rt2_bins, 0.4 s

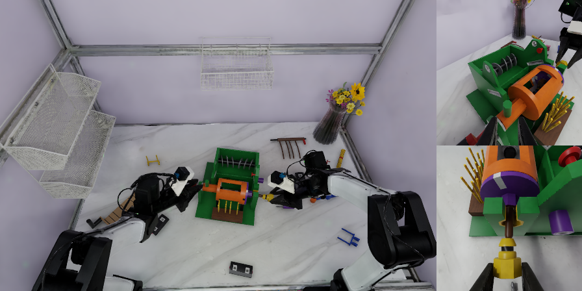R 304 -148 85, 13 73 -67, 98 -18 -1, 27. L 323 118 148, 57 -78 -26, -81 -59 -3, 23. Camera -116 60 878, 64 -2 -77, -2 -100 0

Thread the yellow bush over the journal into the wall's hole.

0 130 134 134 125 127 128 255 128 128 128 128 128 128 192
